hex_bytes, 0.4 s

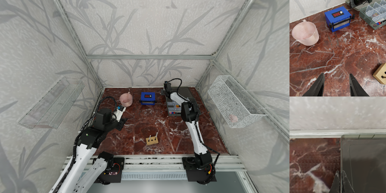R 215 771 710, 0 65 76, 100 1 0, 2. L -147 573 283, 39 64 66, 86 1 -51, 39. Camera 798, -1 77 63, 100 1 0

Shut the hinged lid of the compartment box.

86C82476E80A8AD809FFF80080080080080080090B
